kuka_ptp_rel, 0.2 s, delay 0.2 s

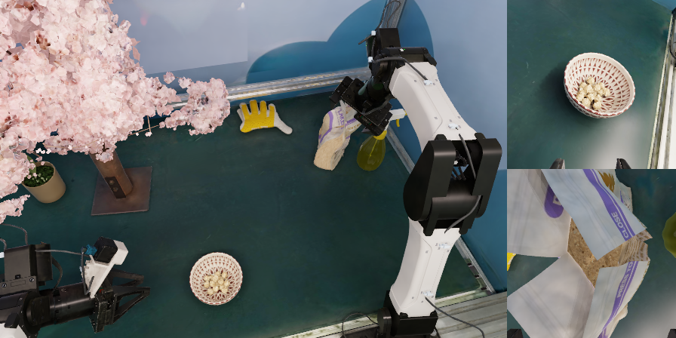R joints -9 111 109 -64 -8 41, 459 -356 192, 41 7 -91, -67 -65 -35, 92. L joints 0 53 29 -43 58 42, 173 164 138, 21 -85 -49, -86 -40 32, 34. Camera -98 11 807, 59 -14 -80, -22 -98 1

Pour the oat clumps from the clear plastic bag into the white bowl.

R: PTP_REL {A1 3.72, A2 -3.90, A3 -7.17, A4 7.28, A5 8.04, A6 0.19}
R: GRIP(92.4)
L: GRIP(33.9)
